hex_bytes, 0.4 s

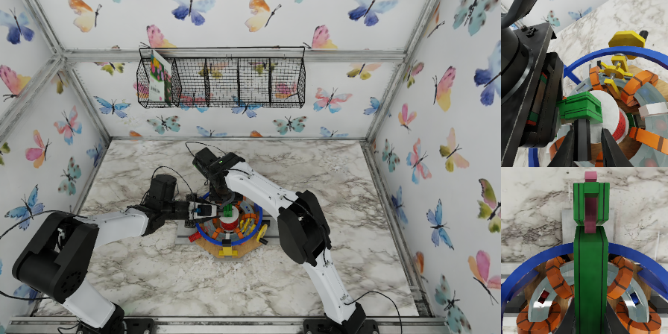R -71 769 494, 1 95 31, 100 -1 0, 22. L -109 762 439, 87 44 23, -2 49 -87, 27. Camera 883, 0 78 63, 100 0 0

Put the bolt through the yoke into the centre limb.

800800800800800800CCE808804808800800800B44
